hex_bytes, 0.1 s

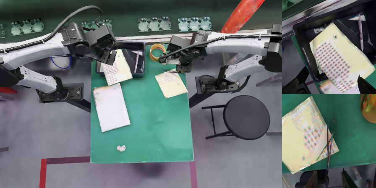R 183 838 331, -9 100 0, 10 1 99, 37. L -174 740 351, 12 96 27, 94 -2 -35, 91. Camera 889, -1 97 23, 100 1 0

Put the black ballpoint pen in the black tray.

80080080080080080099E79475C7B17E685683C007
